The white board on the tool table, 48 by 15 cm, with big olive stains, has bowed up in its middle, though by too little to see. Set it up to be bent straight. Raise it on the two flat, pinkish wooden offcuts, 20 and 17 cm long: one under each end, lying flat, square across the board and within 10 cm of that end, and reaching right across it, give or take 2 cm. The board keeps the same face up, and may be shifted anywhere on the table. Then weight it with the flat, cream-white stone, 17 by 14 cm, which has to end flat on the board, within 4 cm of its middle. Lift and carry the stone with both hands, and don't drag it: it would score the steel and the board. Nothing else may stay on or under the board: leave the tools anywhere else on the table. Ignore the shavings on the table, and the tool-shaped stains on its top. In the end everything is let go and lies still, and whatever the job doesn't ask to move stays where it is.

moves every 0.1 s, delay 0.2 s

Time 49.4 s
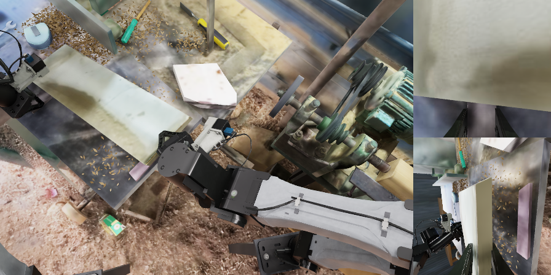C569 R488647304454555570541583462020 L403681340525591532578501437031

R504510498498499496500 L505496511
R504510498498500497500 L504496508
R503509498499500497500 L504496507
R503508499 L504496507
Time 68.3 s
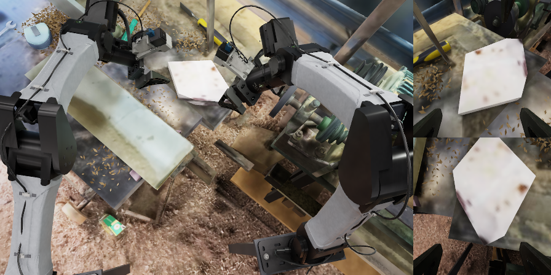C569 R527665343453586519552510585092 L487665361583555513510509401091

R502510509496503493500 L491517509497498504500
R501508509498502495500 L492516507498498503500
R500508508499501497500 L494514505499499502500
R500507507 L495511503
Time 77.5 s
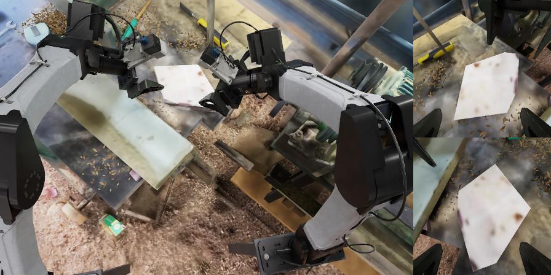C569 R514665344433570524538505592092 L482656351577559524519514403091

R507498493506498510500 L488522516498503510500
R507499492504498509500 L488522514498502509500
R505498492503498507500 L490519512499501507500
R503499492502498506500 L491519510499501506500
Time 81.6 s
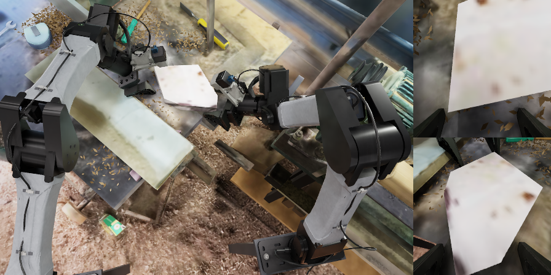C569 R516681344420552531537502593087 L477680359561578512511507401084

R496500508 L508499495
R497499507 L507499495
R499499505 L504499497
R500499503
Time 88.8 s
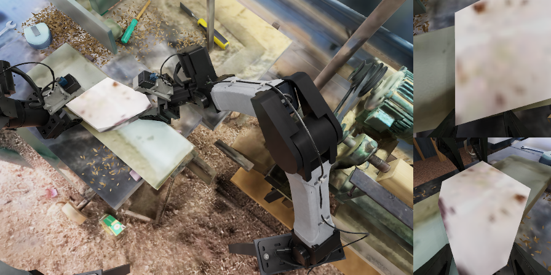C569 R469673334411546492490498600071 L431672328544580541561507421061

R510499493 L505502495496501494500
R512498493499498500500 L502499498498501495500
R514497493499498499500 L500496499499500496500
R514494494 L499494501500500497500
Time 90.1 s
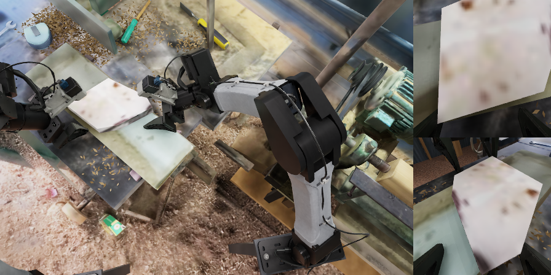C569 R473674331412547488487501599088 L433672325547581536561500421086

R500498499 L502500500
hold
hold
hold
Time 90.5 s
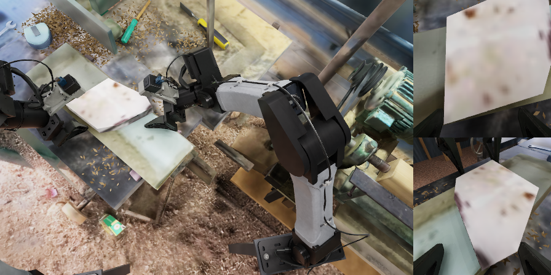C569 R473672331412546488487500599088 L433671325549579537561500420086

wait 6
R505498504 L495500497500500500505
R510496507 L490498494500500500505
R515494510 L486496492
R515492512 L486492492
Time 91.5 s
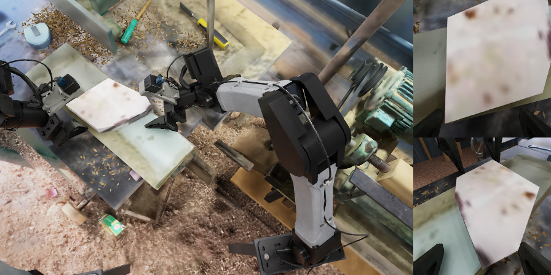C569 R474672331412546488487500599088 L432671325549579537561500420089

R513485511503499501500 L488485492
R510477511504499502500 L489477494503502501500
R508465511505498503500 L489468495504502501500
R508458511506498503500 L489462497506502501500
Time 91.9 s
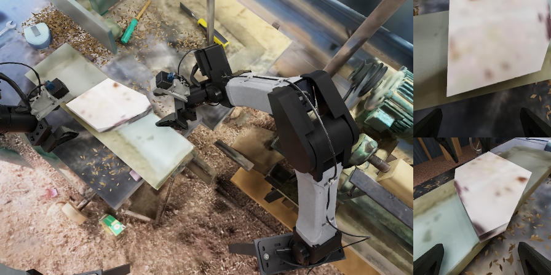C569 R481673332413548488488505599088 L427671321549580534561496421090

R508458510506498503500 L490461497506501501500
R507461509506498503500 L492463497506501501500
R503473507505498503500 L496473499505501501500
R499484507505499502500 L498483501505502501500
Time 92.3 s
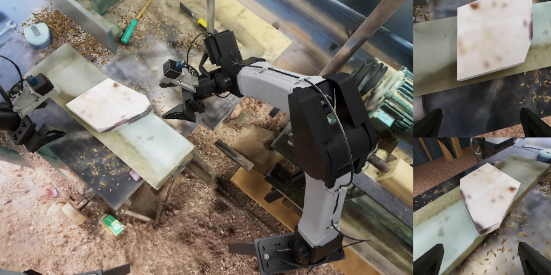C569 R485662334413547488488504599088 L423662319549580534561496421090

R497492505503499501500 L501490500503501501500
R497494504 L501493500
R497494505 L501493500
R497494505 L501493500
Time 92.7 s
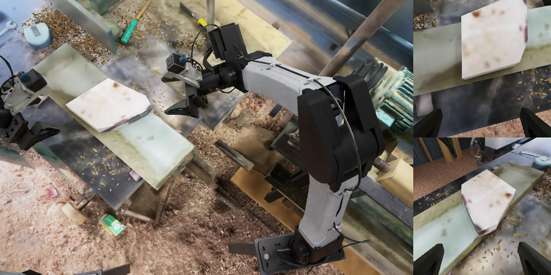C569 R486659334412547488488502599088 L422658319549580535561498421090

R497495504 L501493500
R498498502 L501495500
L501498500
hold
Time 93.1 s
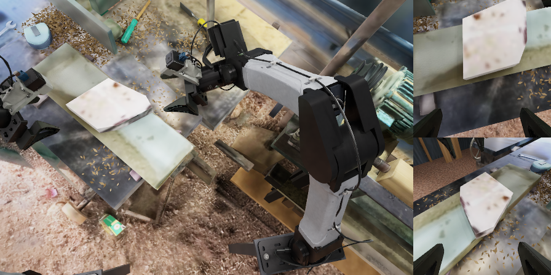C569 R485657336412546489487500599088 L422657319549579537561500421090

R499502500
R499503500
R499503500
R499503499
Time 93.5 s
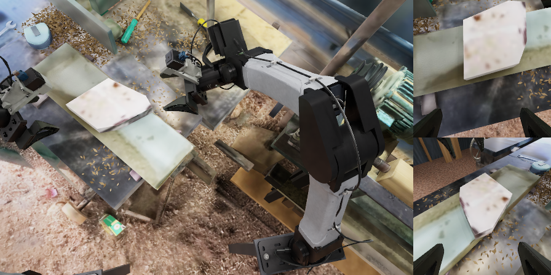C569 R485656336412546489487500599088 L422657319548579537561500421090

R500503499
R500503499
R500503500
R500503499
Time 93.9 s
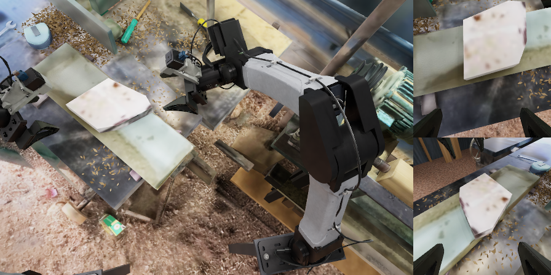C569 R485656336412546489487499599088 L422657319548579537561500421090

R500503500
R500503500
R500503500
R500503500
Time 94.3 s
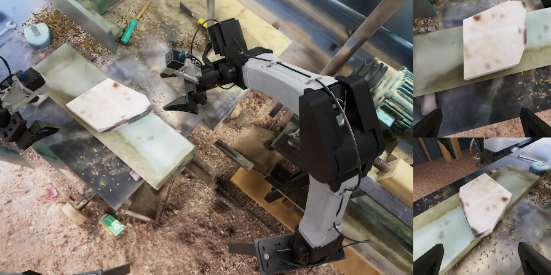C569 R485656336412546489487499599088 L422656319548579537561500421090

R500503500
R500502500
R500503500
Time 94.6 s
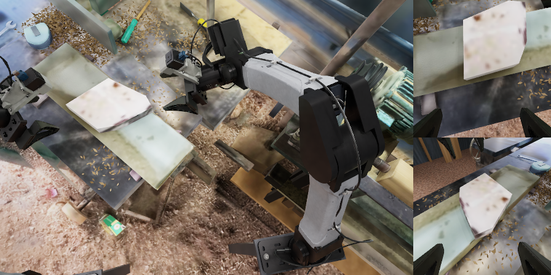C569 R485656336412546489487499599088 L422656319548579537561500421090

R500503500
R500502500
done
